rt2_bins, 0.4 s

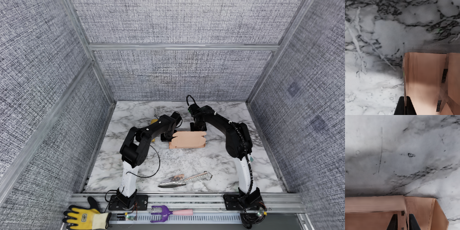R 405 -92 45, 9 1 -100, 5 -100 -1, 13. L 353 96 35, 12 2 -99, 5 -100 -2, 2. Camera -124 72 881, 64 0 -77, 0 -100 0

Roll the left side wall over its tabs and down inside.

0 128 128 128 127 142 128 217 128 128 128 128 128 128 255
